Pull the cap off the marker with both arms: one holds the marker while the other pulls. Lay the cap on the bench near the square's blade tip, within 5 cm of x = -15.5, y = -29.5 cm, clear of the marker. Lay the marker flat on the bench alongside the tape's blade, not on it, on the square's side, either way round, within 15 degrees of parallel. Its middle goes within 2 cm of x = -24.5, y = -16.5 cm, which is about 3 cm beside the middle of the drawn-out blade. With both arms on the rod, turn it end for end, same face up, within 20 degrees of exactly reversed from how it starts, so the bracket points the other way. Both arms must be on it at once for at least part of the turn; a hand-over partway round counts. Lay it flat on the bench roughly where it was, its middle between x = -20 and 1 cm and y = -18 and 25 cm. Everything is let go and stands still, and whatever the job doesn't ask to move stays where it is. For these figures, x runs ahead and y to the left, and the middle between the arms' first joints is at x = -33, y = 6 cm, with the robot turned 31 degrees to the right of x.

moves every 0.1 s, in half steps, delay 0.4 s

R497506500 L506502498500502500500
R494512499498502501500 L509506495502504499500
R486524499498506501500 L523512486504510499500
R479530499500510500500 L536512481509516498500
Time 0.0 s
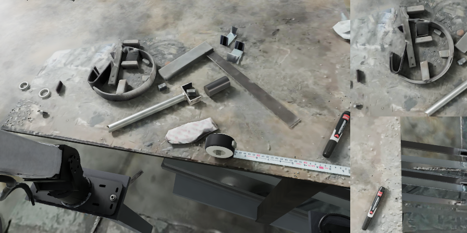C559 R607558316512589544597498476092 L439559355511589544597499478092

R471542496500516500500 L552510469515522496500
R470550492497522500500 L560512466516524494500
R468556490497526500460 L565518462516526494460
R472558492497528500460 L566520463513528494460
R472556492498530501481 L563522463512526493470
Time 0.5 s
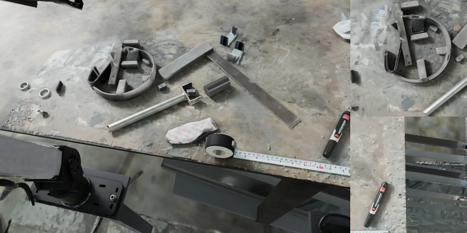C559 R604565316511591541597499476092 L442563354513589543596499473092

R474556493498530501500 L563522466512526493488
R474556493498530501500 L563524463511526491495
R474556493500530500500 L563522463511526491500
R472556495501530502500 L563522463511524491500
R472556495501530502500 L561522464511524491500
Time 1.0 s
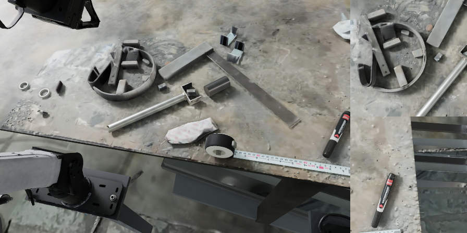C559 R596580314513593533594499467052 L455569347524585548589500455043

R473556496501530502500 L559524464511522491500
R475554498501530502500 L554524465508522491500
R484534500503524500500 L535514476506514492500
R487530500503522500500 L530510480506512495500
R487530503503520500500 L533508480508512494500
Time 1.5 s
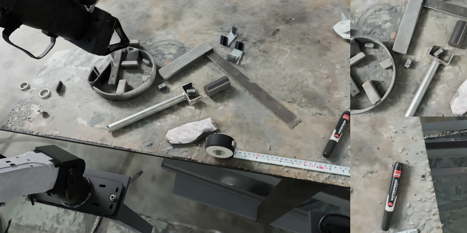C559 R588595312515595526590498456052 L469575340538579547578500437041

R486534502500518500500 L533508480508512494500
R490528503500516500500 L524506485505510493500
R493522504502514499500 L517502489503506495500
R495516504502512499500 L515500490505506496500
R495514504502512499500 L514496491505504496500
